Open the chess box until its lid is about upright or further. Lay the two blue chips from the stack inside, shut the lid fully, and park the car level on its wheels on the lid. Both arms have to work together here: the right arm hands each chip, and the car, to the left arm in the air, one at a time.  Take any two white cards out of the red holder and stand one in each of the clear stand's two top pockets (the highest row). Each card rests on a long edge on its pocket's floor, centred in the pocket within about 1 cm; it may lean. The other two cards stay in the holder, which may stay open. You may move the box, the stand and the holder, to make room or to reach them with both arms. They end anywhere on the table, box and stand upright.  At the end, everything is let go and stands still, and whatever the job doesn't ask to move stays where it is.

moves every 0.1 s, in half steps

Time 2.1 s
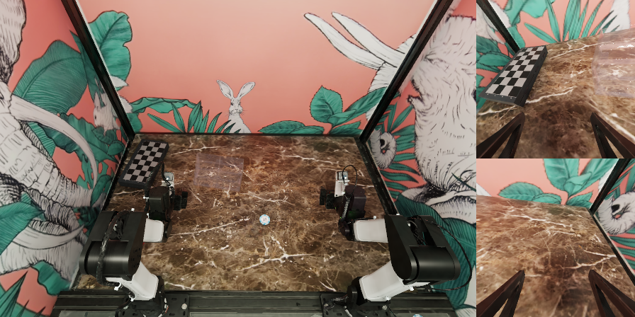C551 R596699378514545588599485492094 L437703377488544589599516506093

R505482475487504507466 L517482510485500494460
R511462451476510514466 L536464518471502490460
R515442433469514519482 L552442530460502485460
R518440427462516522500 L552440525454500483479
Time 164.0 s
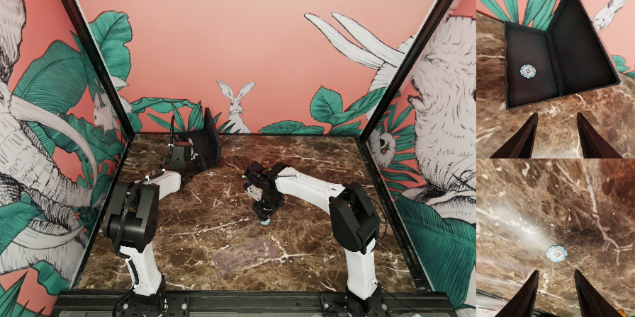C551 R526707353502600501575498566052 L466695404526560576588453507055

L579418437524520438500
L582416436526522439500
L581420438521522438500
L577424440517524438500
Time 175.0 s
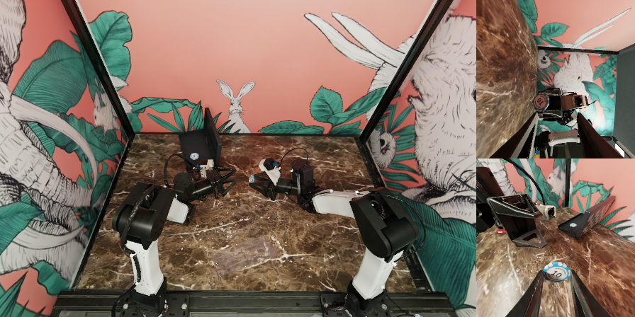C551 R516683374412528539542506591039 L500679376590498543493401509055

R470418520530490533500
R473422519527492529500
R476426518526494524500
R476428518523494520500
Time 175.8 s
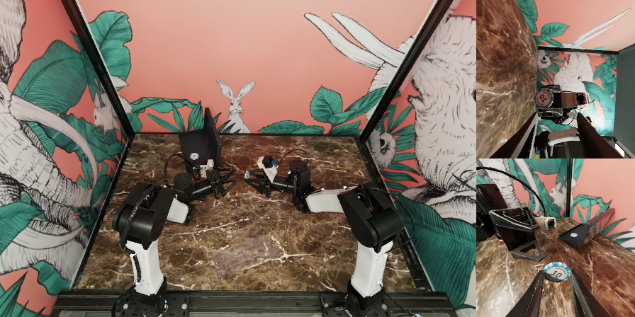C551 R512681377409518538540506592039 L500679376590498543493401509055

R487440511517496510500
R489442512517498510500
R489442512517498510500
R490444510517498510500
R490444510517498510500
R490444510517498510500
R490444510517498510500
R490444510517498510500
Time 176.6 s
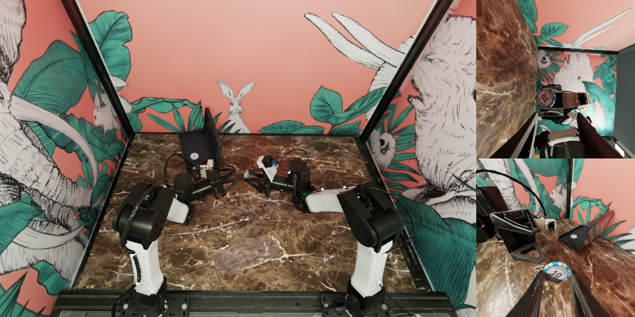C551 R512680377409516538539505592039 L500679376590498543493401509055

R491448508516498509500
R493462505510498506500
R497478501505498503500
R499484497
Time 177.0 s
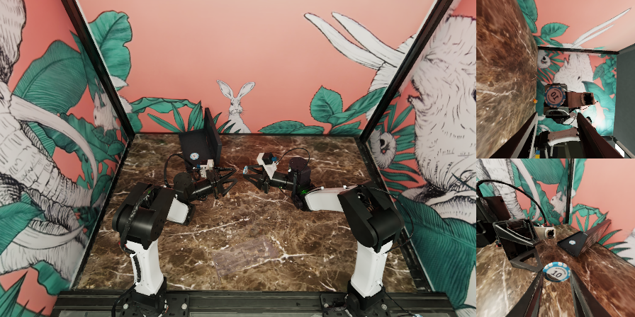C551 R511676378409512539539501592039 L500679376590498543493401509055

R499486497
R499486497
R499486497
R499486497
R499486497
R499486497
R499486497
R500488500
R500488500
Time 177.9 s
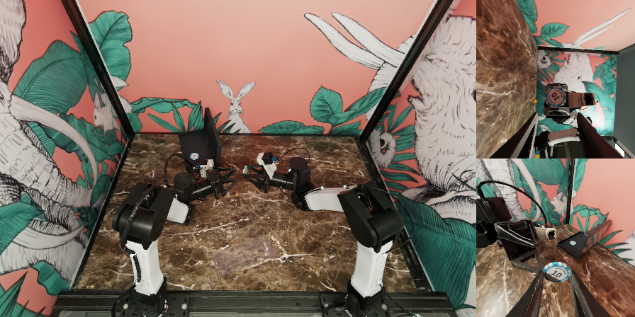C551 R511675378408511538538501592039 L500679376590498543493401509055

R501490498
R501492498
R501494498
R501494498
R501494498
R501494498
R501494498
R501496498
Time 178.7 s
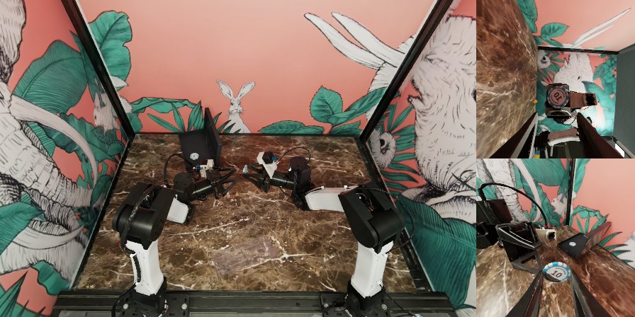C551 R511674378408510538538500592039 L500679376590498543493401509055

hold
hold
R502504501
R500504500
R500504500
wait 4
L512498507
L524496511
